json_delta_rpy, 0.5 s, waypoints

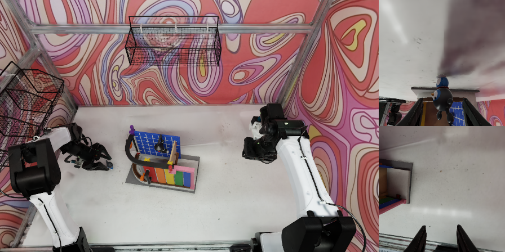R 281 -277 220, 29 18 -94, -2 -98 -19, 35. L 354 297 47, 0 -57 -82, 100 2 -1, 48. Camera -120 -59 872, 64 -1 -77, -1 -100 0

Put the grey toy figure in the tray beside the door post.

{"right": {"position": {"x": -0.1, "y": 0.0, "z": 0.1}, "grip": 0.42}, "left": {"position": {"x": 0.4, "y": -4.6, "z": -4.4}, "rotation": {"roll": -2.7, "pitch": 1.1, "yaw": 0.4}}}
